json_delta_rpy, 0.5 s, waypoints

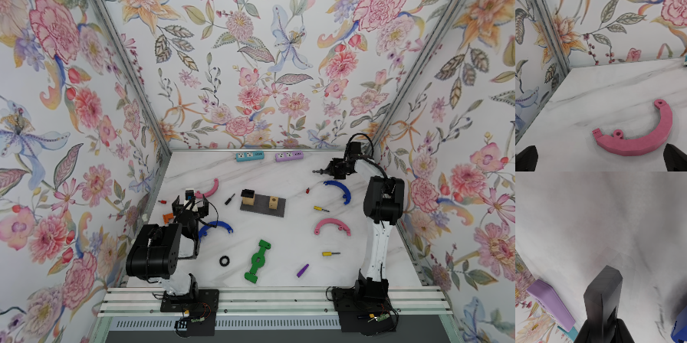R 565 -298 43, 47 35 -81, -87 0 -50, 17. L 365 346 113, 97 20 -14, 17 -97 -18, 94. Camera -128 70 892, 63 -1 -77, -1 -100 0

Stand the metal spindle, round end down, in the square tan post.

{"right": {"position": {"x": -129.5, "y": 22.8, "z": 22.9}, "rotation": {"roll": -0.1, "pitch": 9.7, "yaw": -8.3}, "grip": 0.00}, "left": {"position": {"x": 0.0, "y": 0.0, "z": 0.1}}}
